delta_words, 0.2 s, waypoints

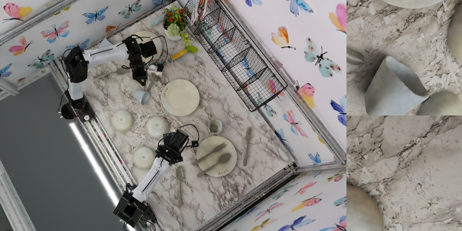R 4 1323 171, 9 95 29, 20 27 -94, 92. L -148 1318 481, 16 89 -43, 12 -45 -88, 0. Camera 1445, 0 97 23, 100 0 0

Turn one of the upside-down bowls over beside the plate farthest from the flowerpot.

R left 36 up 11 away 21 tipaway 7 cw 6 tipleft 4 open 1 L right 28 down 9 near 32 tipnear 8 cw 6 tipright 1
